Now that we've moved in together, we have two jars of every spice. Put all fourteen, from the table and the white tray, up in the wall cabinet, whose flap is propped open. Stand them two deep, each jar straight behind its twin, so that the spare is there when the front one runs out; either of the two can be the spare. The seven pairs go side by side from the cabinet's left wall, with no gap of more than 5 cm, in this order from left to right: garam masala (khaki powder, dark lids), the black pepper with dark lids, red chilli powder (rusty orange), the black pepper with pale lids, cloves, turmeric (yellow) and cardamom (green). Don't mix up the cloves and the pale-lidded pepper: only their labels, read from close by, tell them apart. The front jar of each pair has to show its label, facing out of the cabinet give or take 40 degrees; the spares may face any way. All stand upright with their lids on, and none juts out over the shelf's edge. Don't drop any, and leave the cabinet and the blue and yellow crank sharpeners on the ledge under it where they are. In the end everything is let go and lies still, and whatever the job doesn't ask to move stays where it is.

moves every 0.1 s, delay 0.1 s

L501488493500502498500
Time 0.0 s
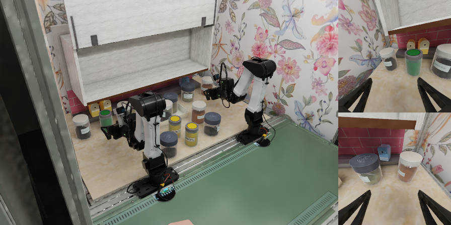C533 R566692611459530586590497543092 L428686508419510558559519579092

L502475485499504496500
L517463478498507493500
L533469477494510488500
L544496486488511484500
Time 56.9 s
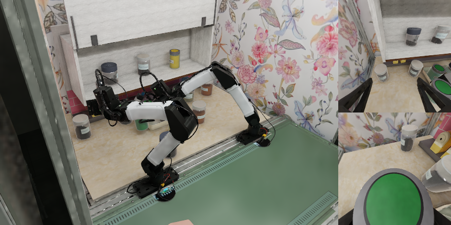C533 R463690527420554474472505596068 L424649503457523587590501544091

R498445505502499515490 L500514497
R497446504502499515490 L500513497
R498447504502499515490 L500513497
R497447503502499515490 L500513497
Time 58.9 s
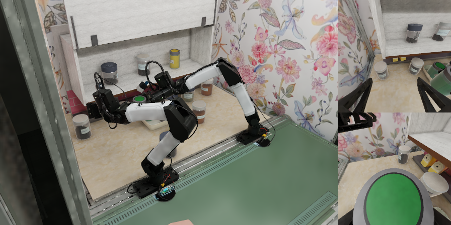C533 R462674529413542474471500596068 L424653503457525587590500544091

R500505500
R500503500
hold
hold
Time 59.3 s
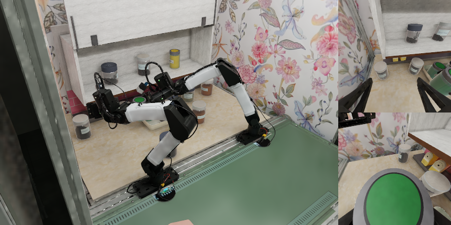C533 R462675529414543474471500596068 L424653503457525587590500544091

hold
R511494509500504500490 L498504500
R522489518500507499490 L495508500
R529483523500510500490 L494510500499500500500
R532465531501513503490 L493510500
R531451533501514507490 L493508501
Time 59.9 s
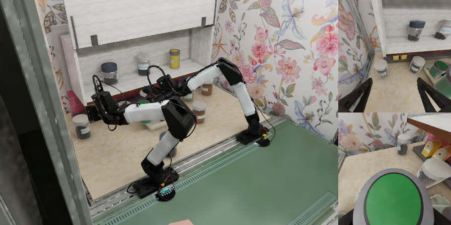C533 R469681532416549477475503597068 L423656502457527586589499545091

R530451531501514507490 L493507501
R531458531501514506490 L493507501500500502500
R532467532501515504490 L493506501
R533472533500516503490 L492506501
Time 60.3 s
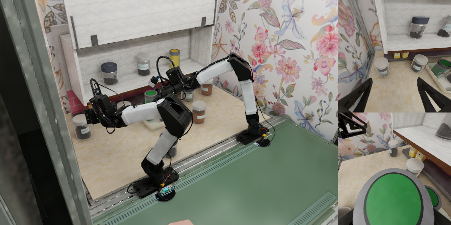C533 R478672542412546488487501599068 L421661502457528586589498545091

R534472534500516503490 L491508500
R535471535500517503490 L492509500500501502500
R535471535500516503490 L492508501
R536472534500516503490 L493507501500501503500
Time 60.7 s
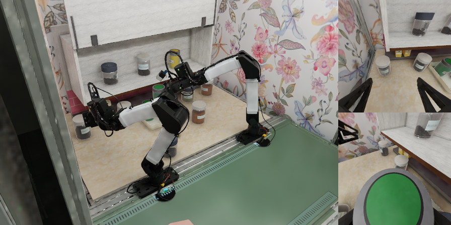C533 R487667552411546500501500600068 L418665502457529585589498546091

R537474534500517503490 L492507501
R537477533500517502490 L492508501499501502500
R537478533500517502490 L492508501
R537478534500517502490 L492508501
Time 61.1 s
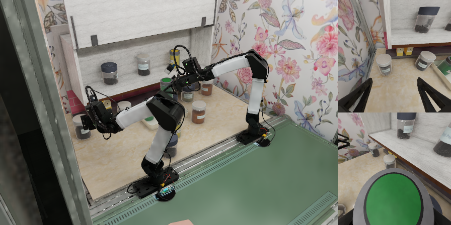C533 R497662562412546513515500599068 L415669501457530585589498546091

R538479534500517502490 L492508501
R539479533500517502490 L492509501
R539480532501516502490 L492510501500501502500
R538481532501516502490 L492509501
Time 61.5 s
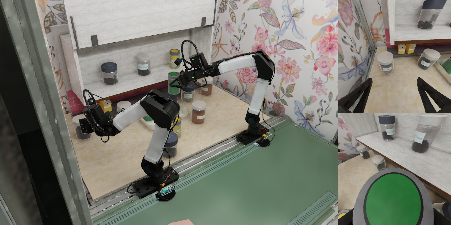C533 R507658572415545525529501596068 L413673501457531585589498546091

R538482532500516502490 L492508501
R539482532500517502490 L492509501500501503500
R539482531500517501490 L492509501
R540482530501517501490 L491509501500500502500
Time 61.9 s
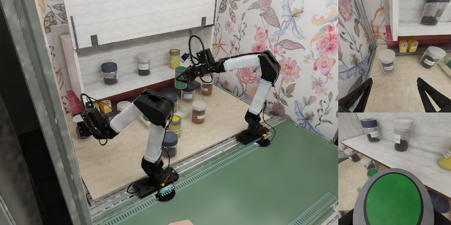C533 R517655583419545538542500591068 L410678501457532584589498546091

R540482530501517502490 L491509501
R539481531501517502490 L491509501
R539480531501517502490 L491510501499501502500
R539480531501516502490 L491510501
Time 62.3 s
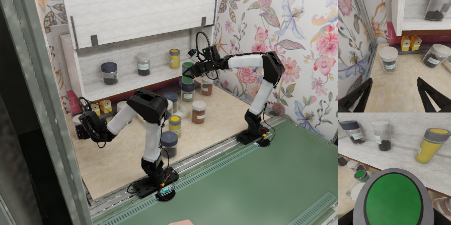C533 R527653594426546549556500583068 L408682501456532584588498547091

R538477530502516503490 L492509501
R538471530503516504490 L490508501
R536466530504516504490 L490506502500501503500
R534464529505516505490 L490505502500501503500
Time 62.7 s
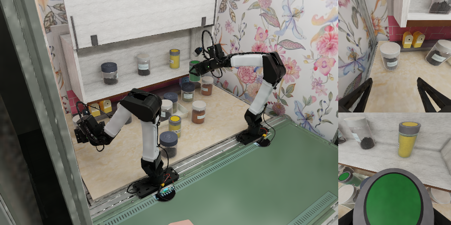C533 R538653604435549558567501574068 L405687500457534583588498547091

R526467521505512505490 L492501503500501503500
R523472517504511504490 L491499502501501504500
R520475514504510503490 L491498502501501504500
R520474514504510503490 L491498502501501503500
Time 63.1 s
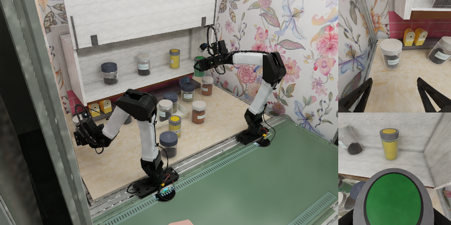C533 R545650611441548565575501567068 L404691500457535583588498547091

R519475514504509503490 L492497503501501503500
R516476513504508503490 L492495503501501503500
R514478511504507503490 L492494504501501504500
R512480510504507503490 L492494503501501504500
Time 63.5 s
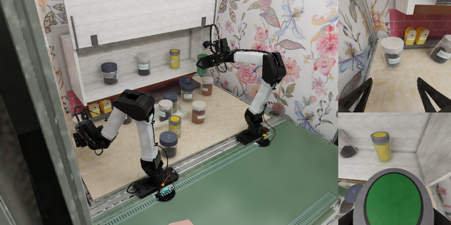C533 R550648615445548569578500562068 L403692500457535583588498547091

R511481509503507503490 L492494503501501503500
R511481510503507503490 L492494503501501503500
R511481510504507503490 L492494503501501503500
R509482509504506503490 L493494503501501503500
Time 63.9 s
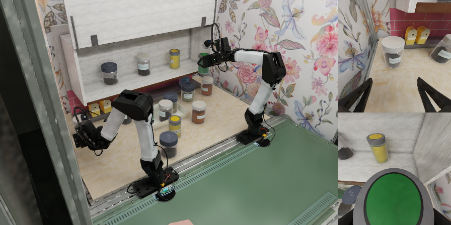C533 R552647616447547571580500560068 L403693500456535583588498547091

R507484507503505502490 L494493503500501503500
R505484505503504502490 L494492504501501503500
R505484505503504502490 L494492504501501503500
R505484505503504503490 L494492503
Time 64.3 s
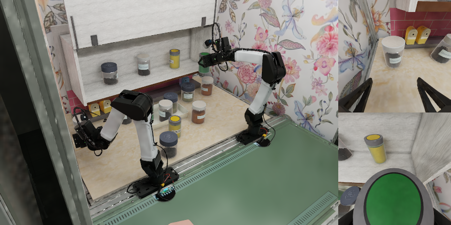C533 R552646617448547571581500559068 L402693500456535583588498547091

R505484505503504503490 L495494503
R504485504503504502490 L498497502
R503489502503503502490
R502494501
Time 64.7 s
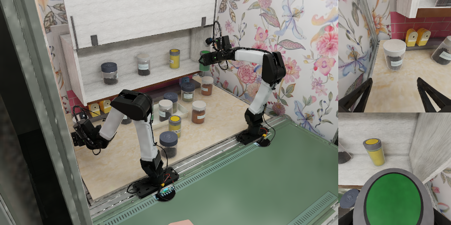C533 R553644618449545573583501556068 L401692500456533583588500547091

R501497499
R500497499
R499497499
R499497499
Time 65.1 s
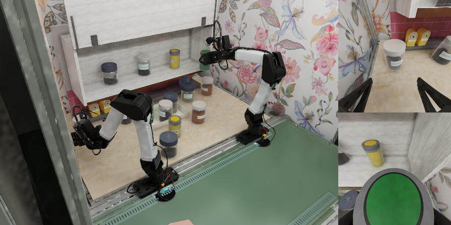C533 R554643619450545574583501555068 L401692500456533583588500547091

R500498499
R500498499
hold
hold
R500504500
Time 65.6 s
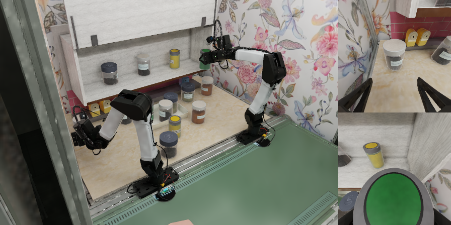C533 R554641619450543575583501555068 L401692500456533583588500547091

R500505500
R500504499
R500503500
R500502500
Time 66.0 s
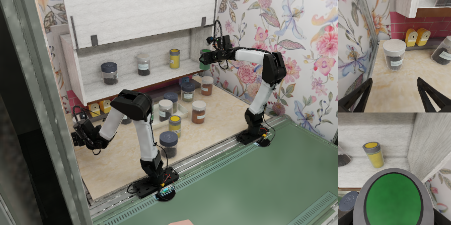C533 R554642619450543575583501555068 L401692500456533583588500547091

hold
R491501512 L496503509
R483499524 L492506518
R476497535501499500490 L488508524
R472495540 L486507527
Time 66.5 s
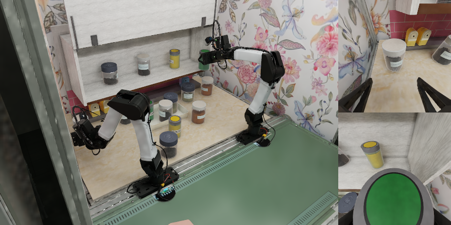C533 R552643622450545575583501555068 L400693503458534584589500545091

R472493540503499502490 L484505525500497500500
R473492538503499502490 L483504522501496500500
R472494538 L482505522501496500500
R472497538501499501490 L482507523501496500500
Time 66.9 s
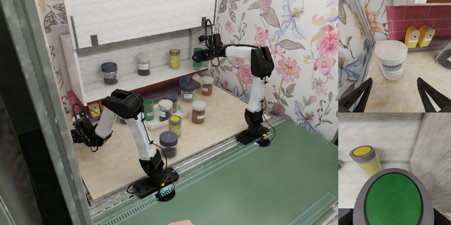C533 R544645634450545574583501555068 L396696512459534585590500544091

R473499536 L484507523500496500500
R473501535 L485506523500496500500
R474504533 L485505522500496500500
R474508532 L484506522501496500500
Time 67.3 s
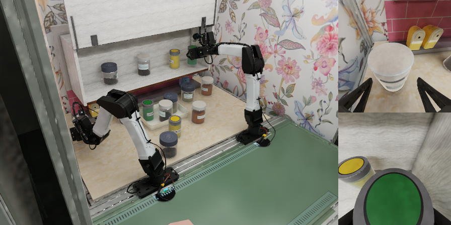C533 R536645646450543575583501555068 L392699519459534585590501544091

R474512531 L485508521501496499500
R479514524498499498490 L488507517500496499500
R483514518497499498490 L490505513500496499500
R489516509497499498490 L493502507500496499500
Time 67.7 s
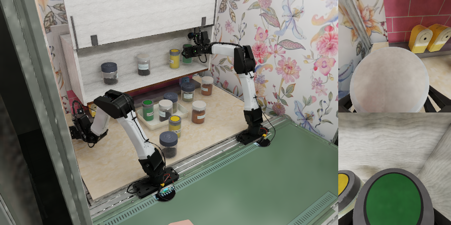C533 R529647656450542576583501555068 L388702526458533584590501544091

R492517504 L495501503500496499500
R494517501 L496502501500497498500
R494517501 L497501501500497498500
R494517501499499499519 L498501501500497498468
